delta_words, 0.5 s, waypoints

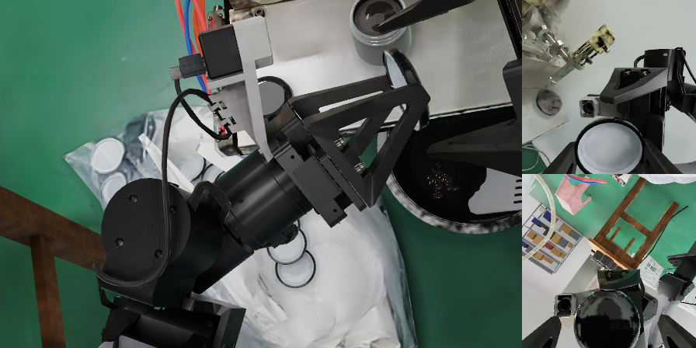R -2 455 207, -91 42 0, 27 59 -76, 90. L -22 457 203, 84 -8 54, 28 -79 -55, 59. Camera 1013, -24 92 31, 97 25 0

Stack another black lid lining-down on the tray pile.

R away 1 tipaway 0 close 15 L right 0 close 7
